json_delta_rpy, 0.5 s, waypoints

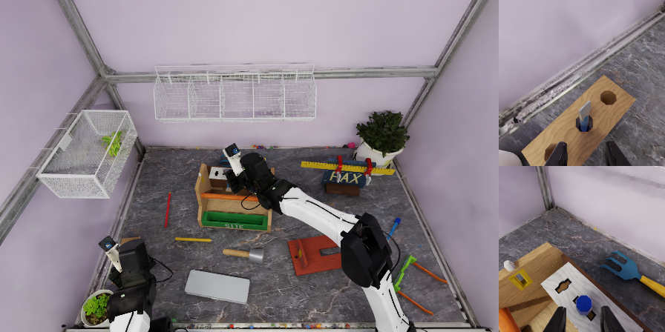R 478 139 199, 69 59 -42, 64 -76 -1, 27. L 199 434 124, 52 61 -60, 77 -64 1, 29. Camera -60 60 872, 64 1 -77, 0 -100 -2

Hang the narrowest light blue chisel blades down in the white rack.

{"right": {"position": {"x": 0.3, "y": 0.2, "z": 0.4}, "rotation": {"roll": 0.1, "pitch": 0.0, "yaw": 0.0}, "grip": 0.29}, "left": {"position": {"x": 18.3, "y": 25.2, "z": -31.5}, "rotation": {"roll": 0.0, "pitch": -0.3, "yaw": 0.2}, "grip": 0.34}}
